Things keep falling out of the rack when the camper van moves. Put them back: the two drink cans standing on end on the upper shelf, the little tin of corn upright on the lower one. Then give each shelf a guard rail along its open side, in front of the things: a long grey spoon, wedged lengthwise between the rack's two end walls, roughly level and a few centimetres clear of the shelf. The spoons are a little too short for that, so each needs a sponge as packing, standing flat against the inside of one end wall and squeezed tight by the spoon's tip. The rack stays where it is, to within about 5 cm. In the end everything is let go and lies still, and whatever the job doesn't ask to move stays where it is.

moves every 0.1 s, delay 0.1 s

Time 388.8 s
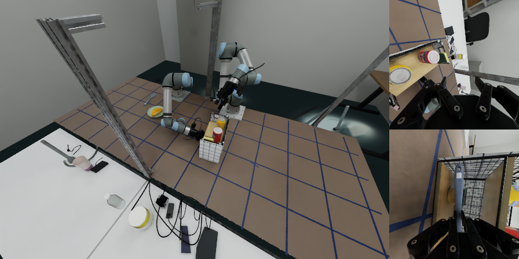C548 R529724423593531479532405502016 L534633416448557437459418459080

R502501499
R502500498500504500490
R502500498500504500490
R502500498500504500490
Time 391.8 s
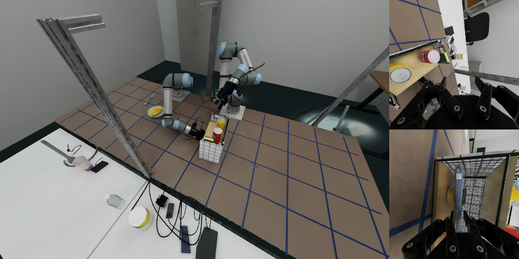C548 R529724423592530474531405500030 L534633416448557437459418459080

R483495504
R484495504
R486496504
R487496503
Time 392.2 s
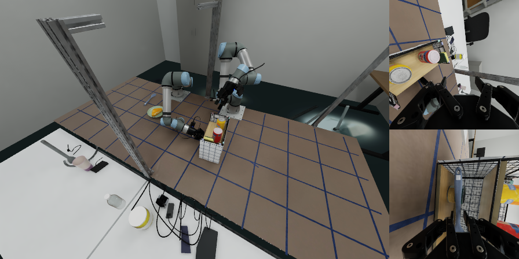C548 R525722424592530474531405500030 L534633416448557437459418459080

R488497503
R489497503
R490497502
R491497502
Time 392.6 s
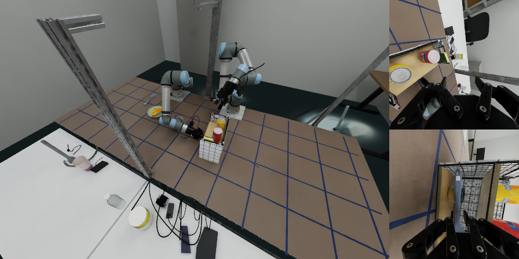C548 R522722425592530474531405500030 L534633416448557437459418459080

R492498502
R492498502
R493499501
R492494502500500500506
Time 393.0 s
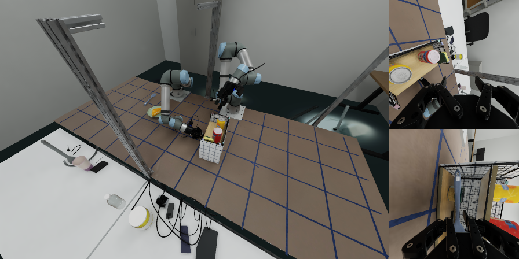C548 R521721425592530474531405500030 L534633416448557437459418459080

R491490502500500500506
R492490502500500500506
R494492501500500500506
R496496500
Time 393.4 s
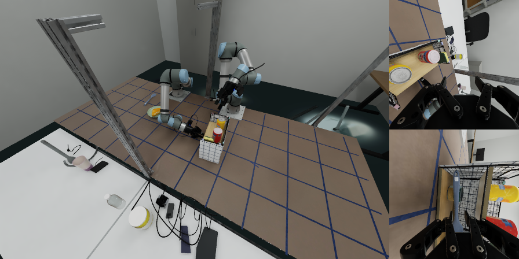C548 R519719426592530474531405500036 L534633416448557437459418459080

R498498500
hold
hold
hold
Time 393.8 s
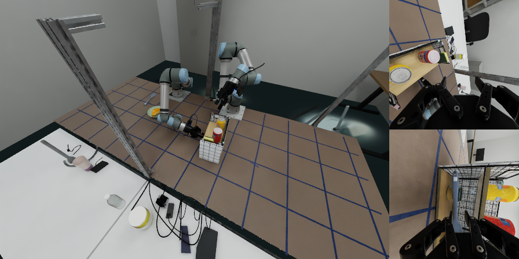C548 R518718426592530474531405500036 L534633416448557437459418459080

R497500500501501500500
R491498499503503501500
R482495498507506502500
R471491498512510503500
R458488498517514503500
R445484500523519504500
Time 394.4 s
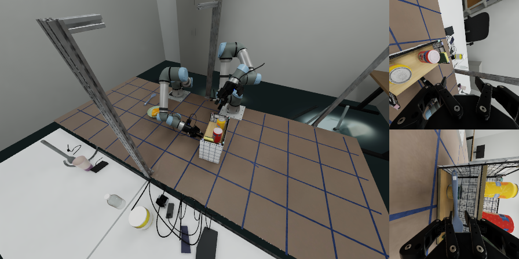C548 R515717425590533471532406494036 L534633416448557437459418459080

R433482504527523504500
R422480509532528504500
R413479516535532504500
R405479525538536503500
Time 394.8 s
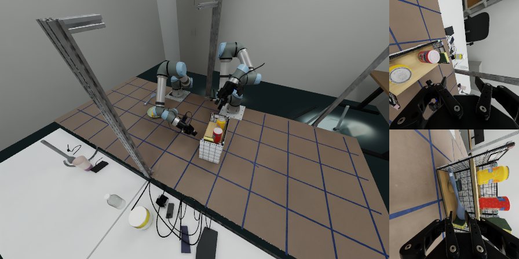C548 R499713426583543464532411468036 L534633416448557437459418459080

R399479535540540503500
R394481546541544502500
R392482558542548501500
R392485570542551500500
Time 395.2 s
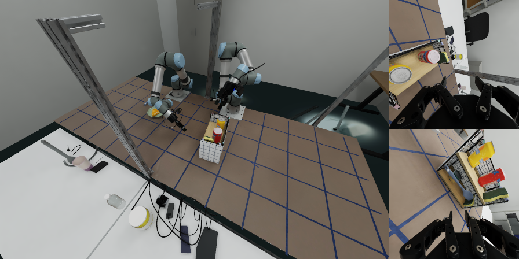C548 R476707433568558456518428433036 L534633416448557437459418459080

R394488581542554499500
R421492566532542499500
R424495573531544499500
R428498581530546499500
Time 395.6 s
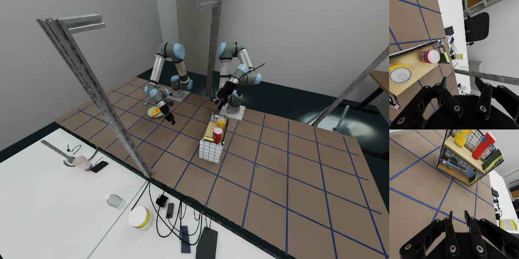C548 R451704450549573454485455412036 L534633416448557437459418459080

R426500594531551500500
R426503606532555500500
R431506613531557500500
R450506589524544500500
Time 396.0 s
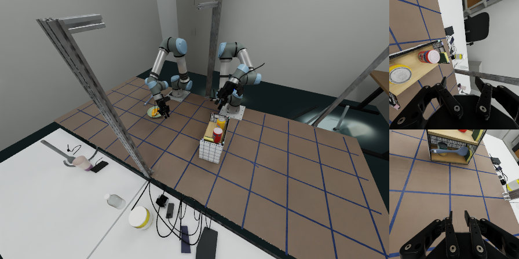C548 R433703471531585458449477417036 L534633416448557437459418459080

R456508590522544500500
R462509590521543501500
R464511596521546501500
R467513599520547502500
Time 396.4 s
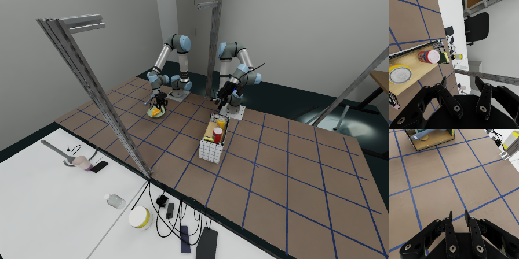C548 R422705494516593466421492439036 L534633416448557437459418459080

R472514596519545502500
R477514589517542503500
R483513579514537503500
R487512567512531503500
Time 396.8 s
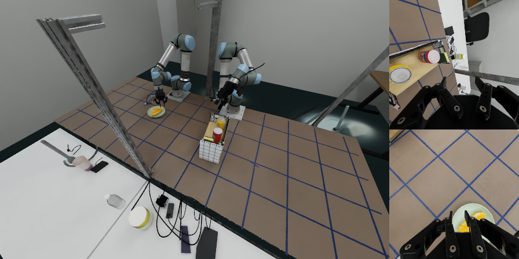C548 R414708516504597478404498472036 L534633416448557437459418459080

R491510554509525503500
R494508539507518502500
R496505525504512501500
R498503514503507501500
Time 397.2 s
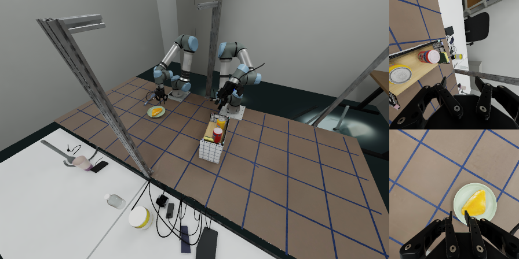C548 R412710530498599486400497494036 L534633416448557437459418459080

R499502507501504500500
R500501503
hold
hold
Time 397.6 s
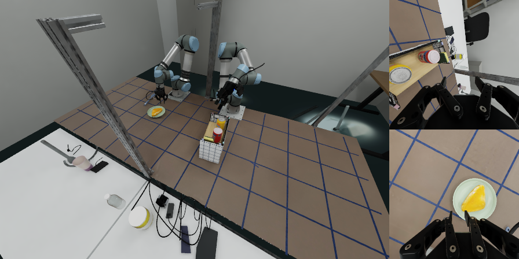C548 R411711533497599487400497498036 L534633416448557437459418459080

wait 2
R495501502
R480503508502502500500
R458507517503504501500
R434510531504507501500
R412513547505510500500
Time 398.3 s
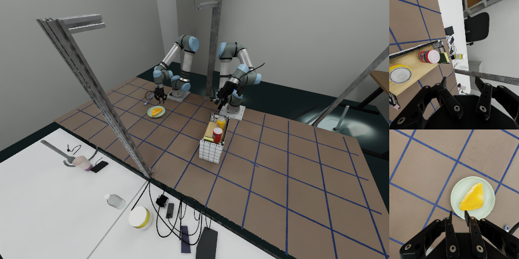C548 R407712535497599489400497500036 L534633416448557437459418459080

R397515565506512500500
R417512556505510500500
R415514570505511499500
R416515583505511498500
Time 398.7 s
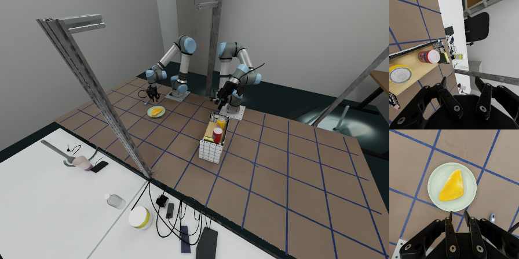C548 R384716549496600494401497510036 L534633416448557437459418459080

R416516598505513497500
R435512581504510498500
R442512586503510498500
R453511584503509498500
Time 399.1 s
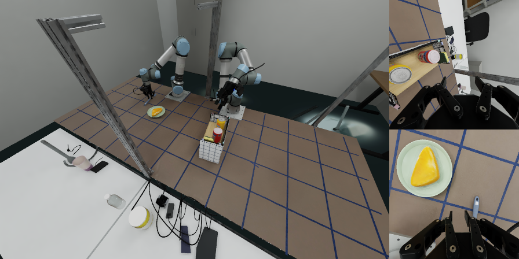C548 R367719567498600498402498518036 L534633416448557437459418459080

R460510580502509498500
R470508566502507498500
R480505546501505498500
R488503528
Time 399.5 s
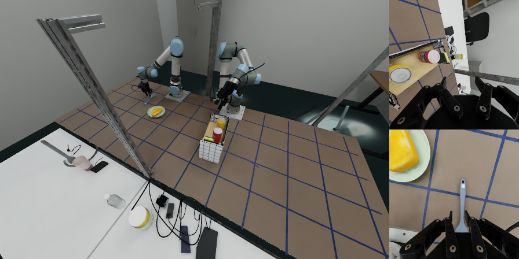C548 R358721586500600500403500526036 L534633416448557437459418459080

R493501515
R497500507
R498500503
hold
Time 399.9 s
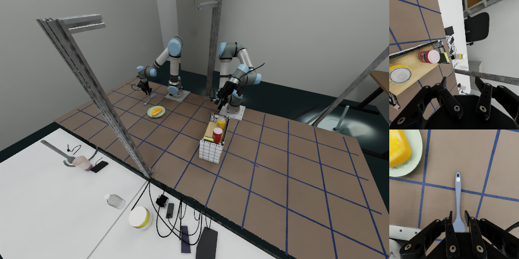C548 R356722591500600500404501527036 L534633416448557437459418459080

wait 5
R500506500
R500512500
R499517500
R500522500
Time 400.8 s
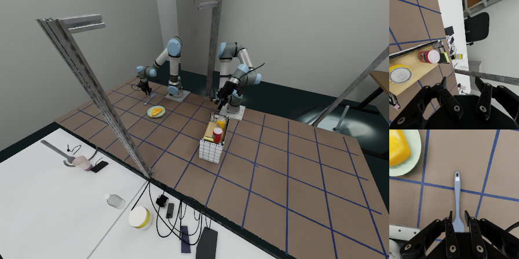C548 R355723591500600500404500527036 L534633416448557437459418459080

R500524500
R500525500
R500525500500499500500
R500525499
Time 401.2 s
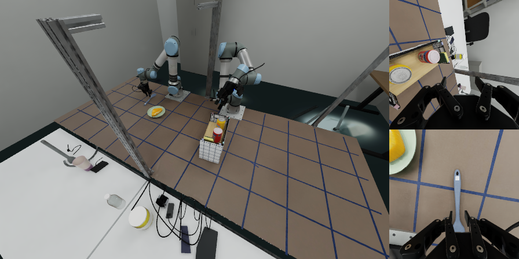C548 R355728591500600500404500527036 L534633416448557437459418459080

R500521499
R500520499
R500519500
R500516500
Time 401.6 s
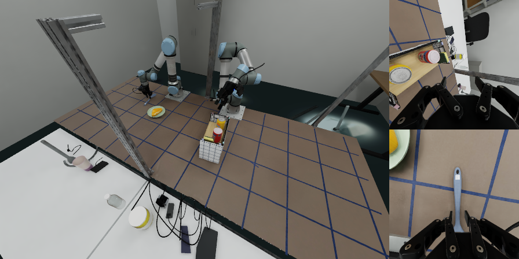C548 R355733591500600500404500527036 L534633416448557437459418459080

R501515500
R501515500
R501512500
R501509500
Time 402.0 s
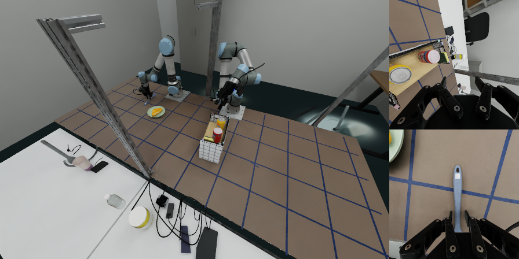C548 R354737591500600500404500527036 L534633416448557437459418459080

R501505500
R501503500500500500464
R501502500500500500464
R501501500500500500464
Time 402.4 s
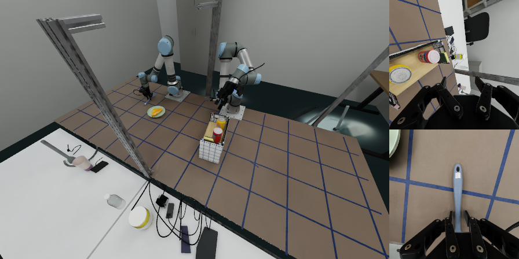C548 R354739591500600500404500527036 L534633416448557437459418459080

hold
R500500500500500500479
R500500500500500500485
R500499500500500500485
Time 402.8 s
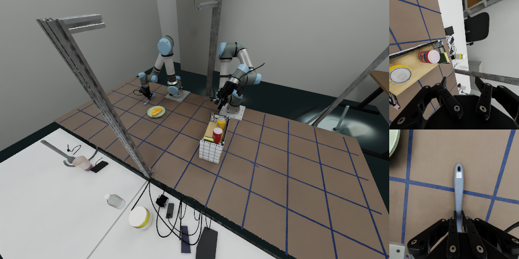C548 R355739591500600500404500526016 L534633416448557437459418459080

R500499500500500500485
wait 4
R499494500
R499488500
R499482500
R500479500
R500477500
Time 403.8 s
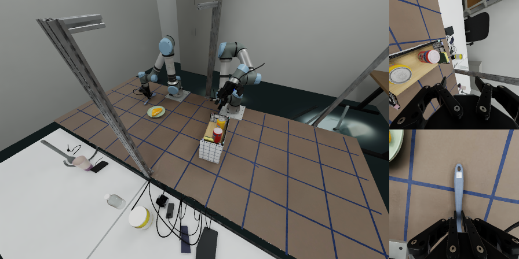C548 R355737591500600500404500526016 L534633416448557437459418459080

R500482500
R500487500
R499493500
R499496500
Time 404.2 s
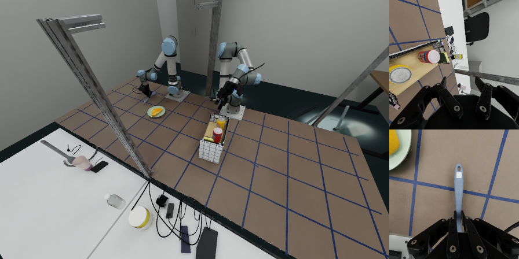C548 R355732591500600500404500526016 L534633416448557437459418459080

hold
hold
hold
hold
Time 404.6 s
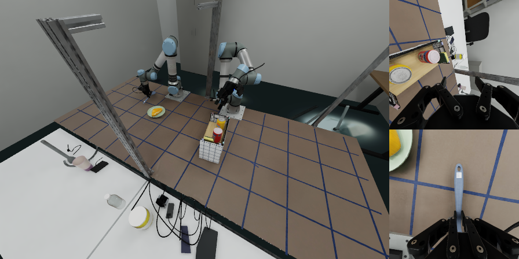C548 R355731591500600500404500526016 L534633416448557437459418459080

hold
R503498491499497501490
R513491468496488501490
R530480436492475502490
R555468403488461502490
R550472415490465502490
R573464400487456502490
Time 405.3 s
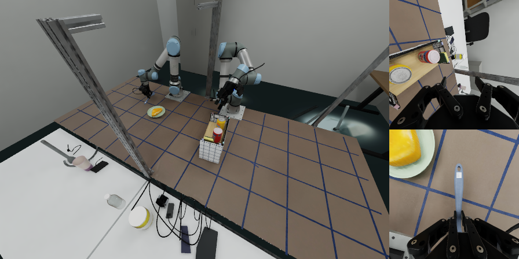C548 R360727578499600495400500510016 L534633416448557437459418459080

R597458394485450502490
R583466415487459501490
R603461415485454501490
R578472442489466500490
